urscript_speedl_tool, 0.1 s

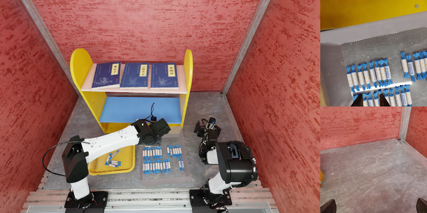R 275 772 494, 20 23 95, 98 5 -22, 93. L -44 740 369, 5 93 37, 99 -1 -11, 20. Camera 887, -1 77 63, 100 1 0

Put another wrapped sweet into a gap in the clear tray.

speedl(in_tool([0.000, 0.000, 0.000, 0.00, 0.00, 0.00]), a=5) # right
rq_move(0) # right
speedl(in_tool([-0.026, -0.117, -0.054, -0.03, -0.08, 0.27]), a=5) # left
rq_move(197) # left
